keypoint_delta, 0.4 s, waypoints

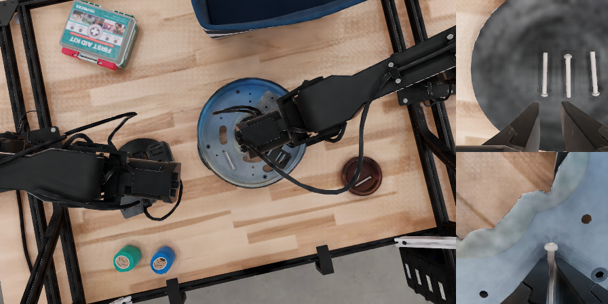R 128 640 77, -1 100 -1, 56 1 83, 3. L -187 612 -12, 2 100 0, -94 2 -34, 11. Camera 701, 0 100 4, 100 0 0

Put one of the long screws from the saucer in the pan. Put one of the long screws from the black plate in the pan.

R503488498491500488508501513 L501533501499500500499500499
